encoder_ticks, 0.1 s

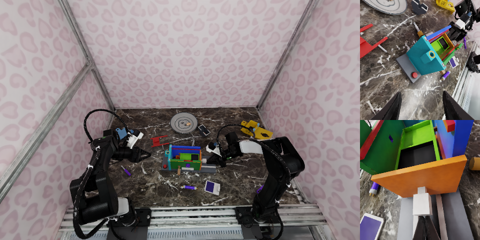R joints 12 103 47 -22 -56 -58, 263 -102 41, -9 83 -55, 96 -8 -28, 0. L joints 16 77 54 -64 55 45, 253 233 167, 25 -78 -57, -58 -59 55, 57. Camera -140 64 874, 66 -1 -75, -2 -100 0
2187,3225,2587,1793,1414,1393,0,2232,2929,2663,1325,2677,2557,57

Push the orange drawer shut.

2185,3212,2588,1791,1393,1394,0,2232,2929,2663,1325,2677,2557,59
